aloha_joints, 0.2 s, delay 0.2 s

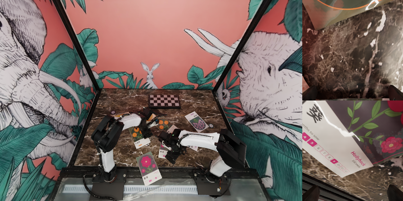R joints 60 94 54 -60 -2 13, 107 -107 37, -12 -14 -98, 72 -69 1, 89. L joints -35 106 62 -33 4 30, 293 90 15, 12 -19 -97, -90 -43 -3, 94. Camera -124 61 883, 64 0 -77, 0 -100 1
[-0.604, 1.857, 1.090, -0.585, 0.070, 0.531, 1.00, 1.046, 1.646, 0.942, -1.040, -0.026, 0.234, 0.95]

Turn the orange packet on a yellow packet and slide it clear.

[-0.523, 1.767, 0.963, -0.564, 0.105, 0.626, 1.00, 1.054, 1.700, 0.918, -0.964, -0.040, 0.273, 0.96]
